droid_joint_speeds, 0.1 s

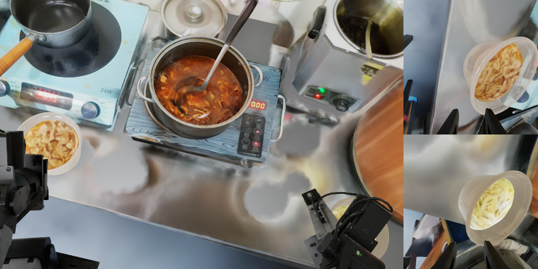R joints -25 53 39 -51 15 -62, 178 -350 121, 25 -38 -89, 51 -73 46, 35. L joints 17 40 34 -56 2 -88, 171 284 115, 43 11 -90, 86 24 44, 33. Camera 11 6 872, 41 -4 -91, 21 -97 13

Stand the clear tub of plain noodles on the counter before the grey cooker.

[-0.07, 0.22, -0.19, 0.39, -0.05, -0.09, 0.64, 0.09, 0.19, -0.21, 0.38, 0.02, 0.06, 0.65]
